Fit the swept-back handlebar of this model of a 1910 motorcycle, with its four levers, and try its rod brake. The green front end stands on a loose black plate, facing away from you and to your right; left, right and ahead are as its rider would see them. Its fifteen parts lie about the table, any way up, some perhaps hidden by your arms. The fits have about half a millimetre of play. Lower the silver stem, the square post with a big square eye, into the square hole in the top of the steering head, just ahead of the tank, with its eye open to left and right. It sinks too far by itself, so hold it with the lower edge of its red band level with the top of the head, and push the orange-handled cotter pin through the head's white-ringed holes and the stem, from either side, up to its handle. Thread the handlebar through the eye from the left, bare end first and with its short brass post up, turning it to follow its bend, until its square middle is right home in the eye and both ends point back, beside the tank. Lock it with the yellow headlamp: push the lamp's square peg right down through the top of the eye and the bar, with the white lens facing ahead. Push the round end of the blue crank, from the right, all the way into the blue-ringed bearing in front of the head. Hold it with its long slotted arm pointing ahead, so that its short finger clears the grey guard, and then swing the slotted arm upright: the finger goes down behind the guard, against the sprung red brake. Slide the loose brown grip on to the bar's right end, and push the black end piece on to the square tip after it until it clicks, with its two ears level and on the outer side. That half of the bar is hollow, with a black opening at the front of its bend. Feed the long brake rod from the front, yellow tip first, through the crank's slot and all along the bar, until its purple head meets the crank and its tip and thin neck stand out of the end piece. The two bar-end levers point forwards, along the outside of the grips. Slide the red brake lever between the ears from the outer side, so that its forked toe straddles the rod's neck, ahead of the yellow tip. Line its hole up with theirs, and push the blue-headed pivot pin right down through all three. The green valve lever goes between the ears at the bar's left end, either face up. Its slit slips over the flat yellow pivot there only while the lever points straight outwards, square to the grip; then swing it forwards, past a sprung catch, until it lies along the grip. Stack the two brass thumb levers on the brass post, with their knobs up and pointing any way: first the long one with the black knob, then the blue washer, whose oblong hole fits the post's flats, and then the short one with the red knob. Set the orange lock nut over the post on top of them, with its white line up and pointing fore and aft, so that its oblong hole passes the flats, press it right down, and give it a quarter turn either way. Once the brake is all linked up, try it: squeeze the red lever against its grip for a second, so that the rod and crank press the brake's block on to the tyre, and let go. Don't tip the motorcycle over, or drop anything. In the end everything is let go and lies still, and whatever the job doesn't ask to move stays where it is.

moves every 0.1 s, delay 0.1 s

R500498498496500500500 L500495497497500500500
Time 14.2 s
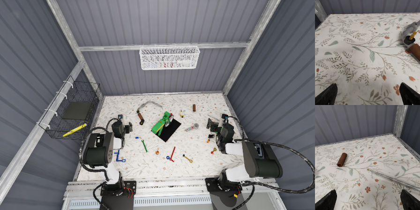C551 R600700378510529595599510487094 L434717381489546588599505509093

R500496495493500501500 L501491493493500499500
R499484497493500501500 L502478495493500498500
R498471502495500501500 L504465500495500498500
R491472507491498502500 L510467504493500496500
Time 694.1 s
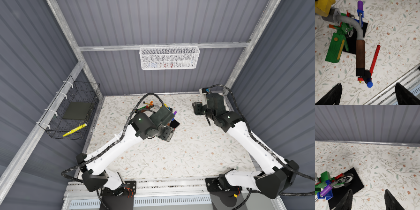C551 R555652375479552583598510519048 L508658331531585543584498445080

done
